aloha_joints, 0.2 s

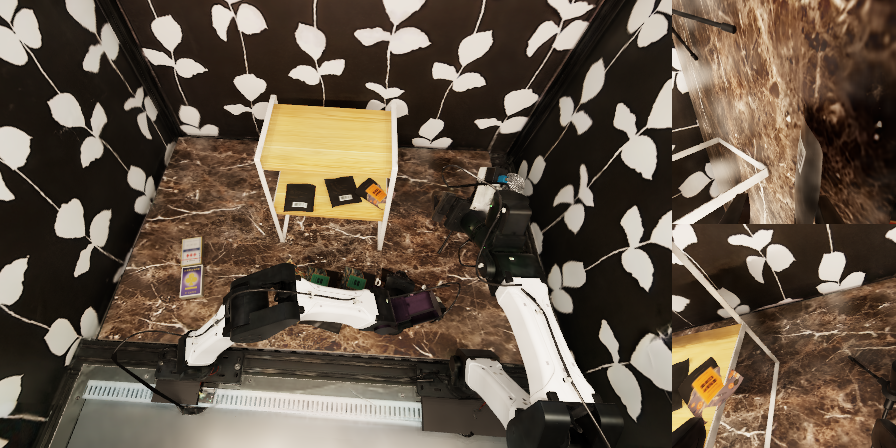R joints 1 58 46 -14 -12 18, 348 -259 258, 88 23 -42, 6 -93 -37, 94. L joints -78 127 87 -20 -43 40, 223 -164 58, 74 -21 -64, -62 17 -77, 34. Camera -117 -13 890, 52 2 -85, 6 -100 1
[-1.353, 2.225, 1.527, -0.350, -0.757, 0.702, 0.36, 0.022, 1.005, 0.802, -0.236, -0.216, 0.320, 1.00]

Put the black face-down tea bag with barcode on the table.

[-1.365, 2.231, 1.502, -0.356, -0.763, 0.680, 0.37, 0.022, 1.005, 0.802, -0.236, -0.216, 0.320, 1.00]
